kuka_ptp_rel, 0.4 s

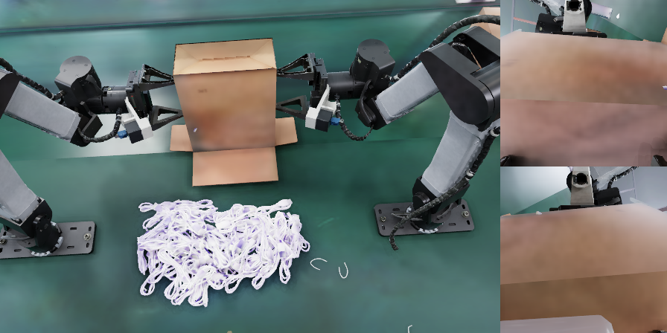R joints 26 102 29 71 -64 -78, 246 -109 157, 0 100 -2, 23 2 97, 86. L joints -27 102 29 70 63 79, 246 107 151, -1 -100 -3, -25 3 -97, 85. Camera -235 -30 809, 43 -1 -90, -6 -100 -2

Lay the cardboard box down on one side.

R: PTP_REL {A1 -0.50, A2 -4.55, A3 2.32, A4 -7.32, A5 -0.29, A6 -0.40}
R: GRIP(85.4)
L: PTP_REL {A1 0.48, A2 -3.99, A3 2.35, A4 -6.51, A5 0.57, A6 0.29}
L: GRIP(85.8)
